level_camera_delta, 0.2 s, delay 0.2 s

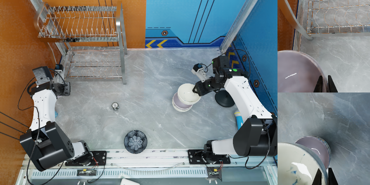R 286 710 440, -31 90 31, 87 14 47, 11. L -396 708 458, -10 79 60, 99 12 1, 8. Camera 862, -1 86 51, 100 1 0

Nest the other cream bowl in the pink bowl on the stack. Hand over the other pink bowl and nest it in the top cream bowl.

R493487499506497505489 L498490505503501502492
